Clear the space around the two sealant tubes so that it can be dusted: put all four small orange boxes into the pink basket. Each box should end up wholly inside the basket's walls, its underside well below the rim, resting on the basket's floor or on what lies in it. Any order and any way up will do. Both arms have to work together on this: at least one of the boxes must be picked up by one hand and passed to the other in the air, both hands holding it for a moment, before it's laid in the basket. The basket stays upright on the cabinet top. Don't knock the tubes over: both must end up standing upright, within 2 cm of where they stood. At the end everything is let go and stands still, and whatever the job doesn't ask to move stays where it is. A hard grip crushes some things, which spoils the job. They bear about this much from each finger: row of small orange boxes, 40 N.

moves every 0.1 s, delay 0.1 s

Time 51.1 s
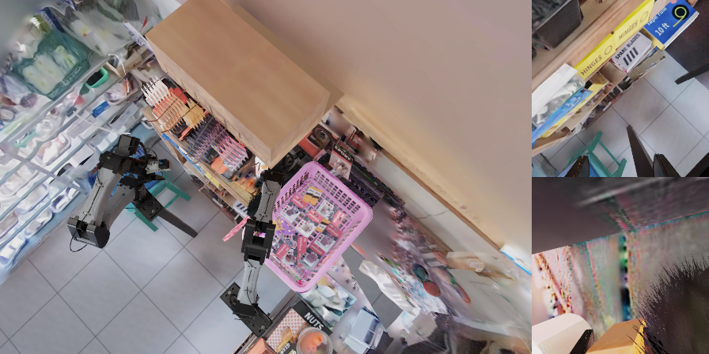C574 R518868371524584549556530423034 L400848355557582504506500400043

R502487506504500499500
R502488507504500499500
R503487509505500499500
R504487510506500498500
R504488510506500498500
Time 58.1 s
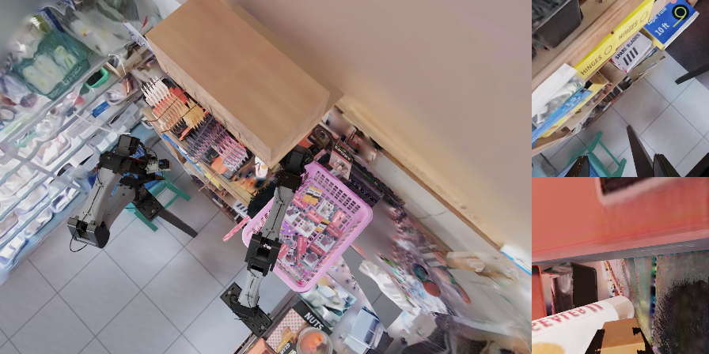C574 R524838369504576565557552437020 L400848355557582504506500400043

R505466460507493510500
R514469454501495501500
R521473450496496492500
R528490450491497482500
R532507450486497475500
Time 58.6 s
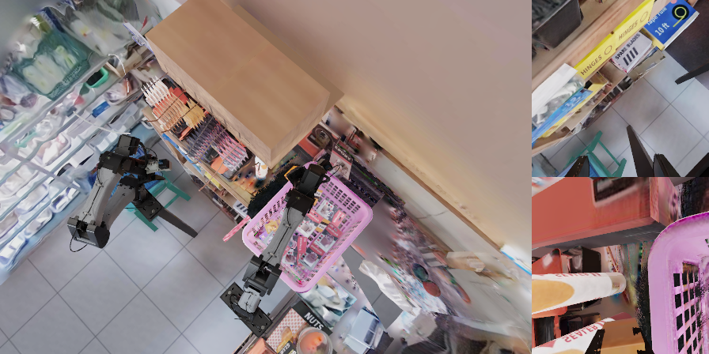C574 R530824349499573568558556441020 L400848355557582504506500400043

R533529452481498471500
R533542453478500469500
R529553457478500469500
R525558460479501471500
R517562468482500478500
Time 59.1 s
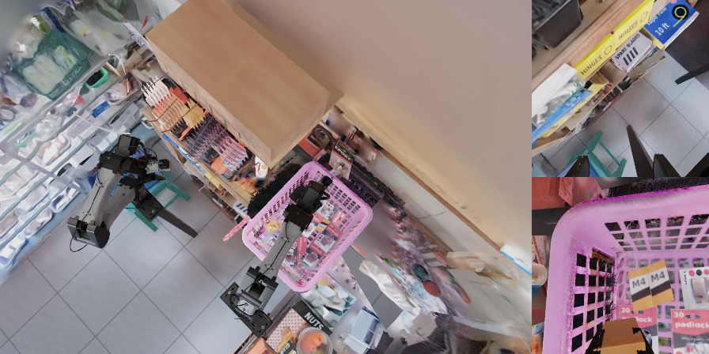C574 R539836331524581553573522435020 L400848355557582504506500400043

R511565475485500484500
R503557486490500492500
R497551492492500498500
R496546495493500502500
R495549494492500503500
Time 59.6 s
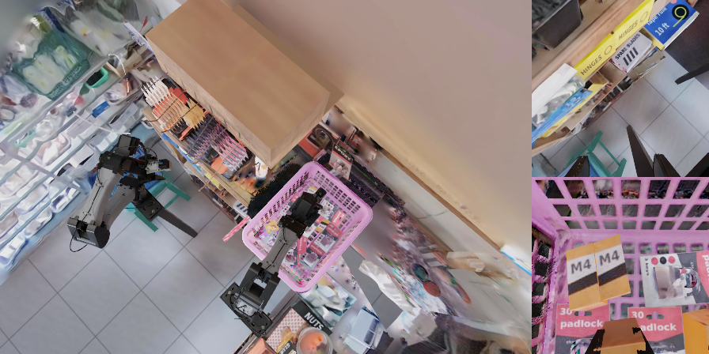C574 R542854324537581546575503434020 L400848355557582504506500400043

R495541494492500503500
R496531496493500503500
R498521499494500502500
R498519500495500501500
R499519500495500501500
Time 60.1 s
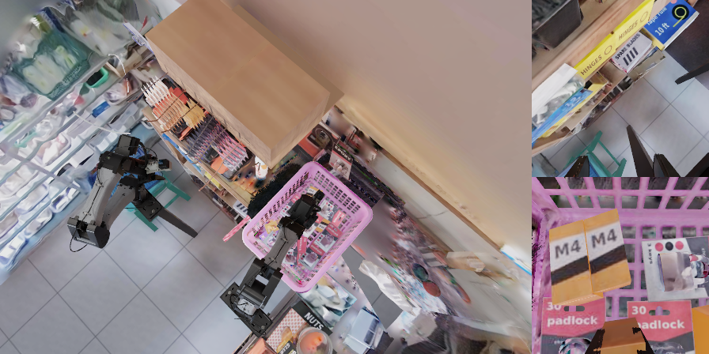C574 R541861323536583543575502434020 L400848355557582504506500400043

R499519499495500501500
R499515500496500501500
R500507501
R501502502
R501499502
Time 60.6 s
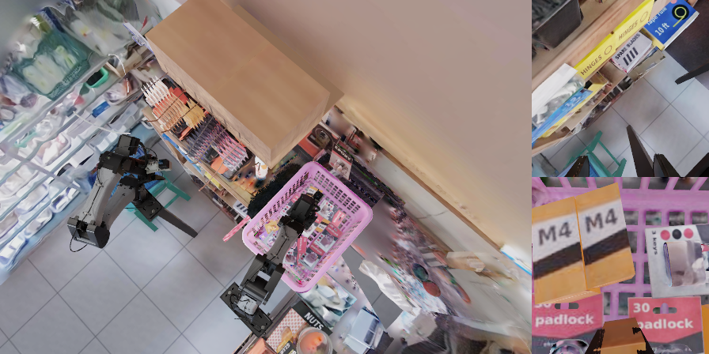C574 R540866322534585539575500434020 L400848355557582504506500400043

R501499502
R501499502
R501499502
R501498502
R501499502
R501499501
R501498501
R501498501
R501498501501500500526
R501498501501500500526
R497488495499500501513
R494477489497501502500
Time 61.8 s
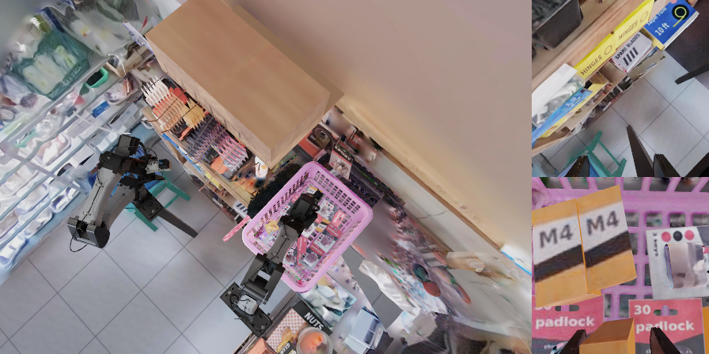C574 R540866322535585539575500434044 L400848355557582504506500400043

R492462487
R494444491
R494432498507499497500
R493430502508497497500
R485434500515490493500
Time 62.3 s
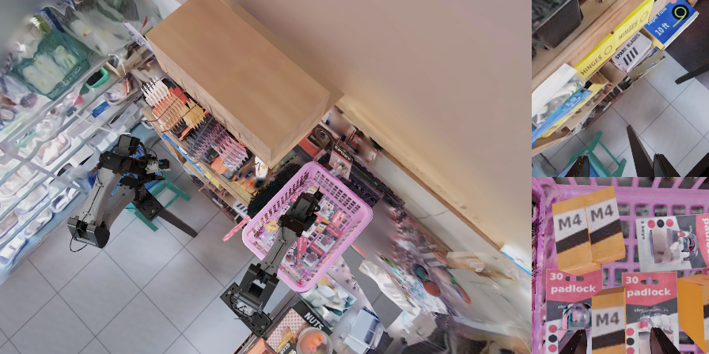C574 R537853318532588535575499434044 L400848355557582504506500400043

R478437497522483490500
R466445483526475487500
R456458470524471487500
R459478464517475490500
R469490465512482492500
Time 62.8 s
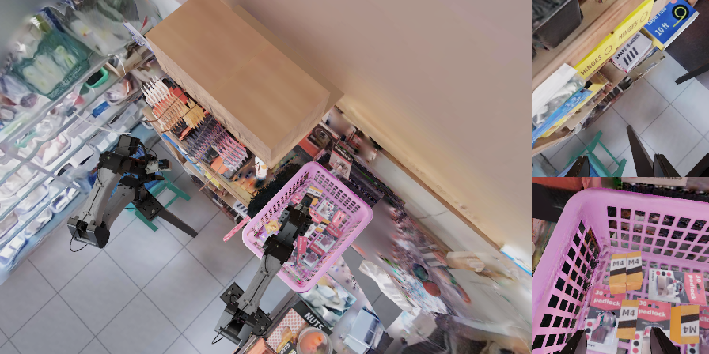C574 R530827315536564568587502451044 L400848355557582504506500400043

R479501477505488497500
R486508487501492500500
R491509494500495501500
R492511494499496502500
R494509494499497502500
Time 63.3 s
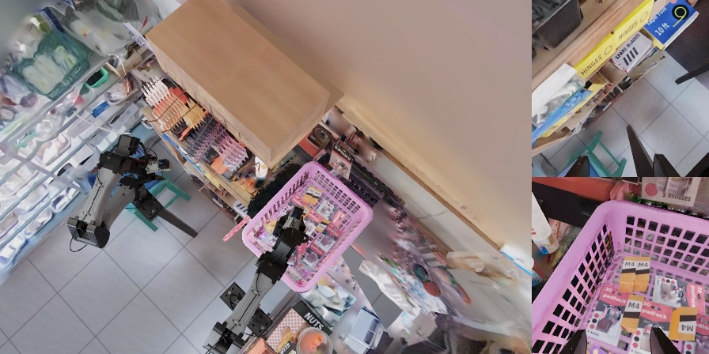C574 R525824309532556576592499462044 L400848355557582504506500400043

R494509494500498502500
R495506495
R497503497
hold
hold
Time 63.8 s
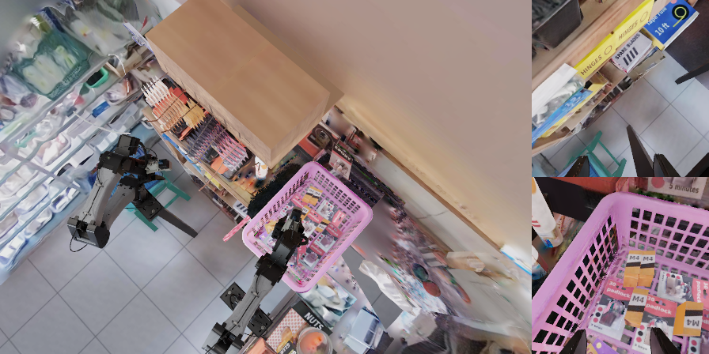C574 R523826308530557577593501464044 L400848355557582504506500400043

hold
hold
hold
hold
hold
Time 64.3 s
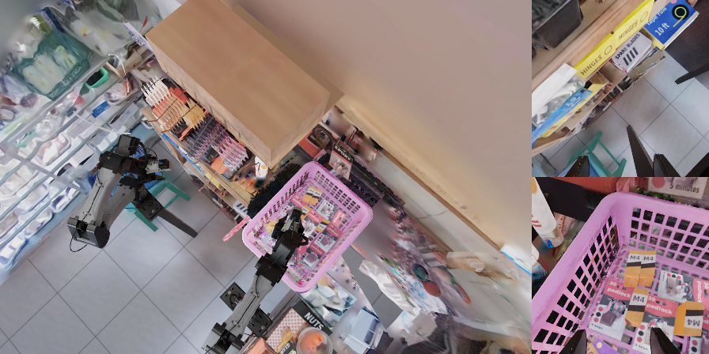C574 R523826307529556577593501464044 L400848355557582504506500400043

hold
hold
hold
hold
hold
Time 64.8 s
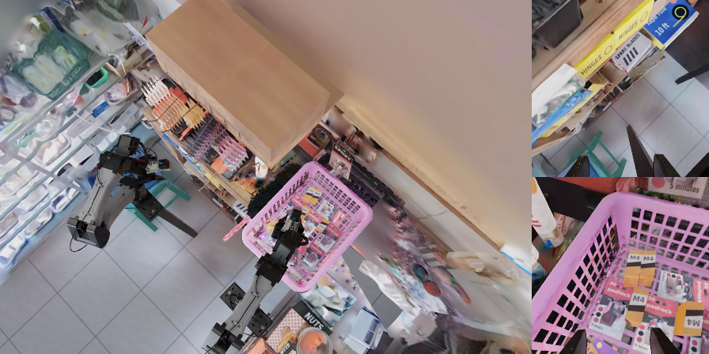C574 R523826307529556577593501464044 L400848355557582504506500400043

hold
hold
hold
hold
hold
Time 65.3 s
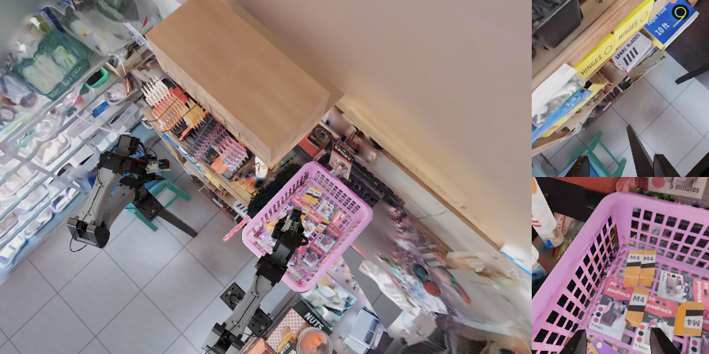C574 R523826307529556577593501464044 L400848355557582504506500400043

done
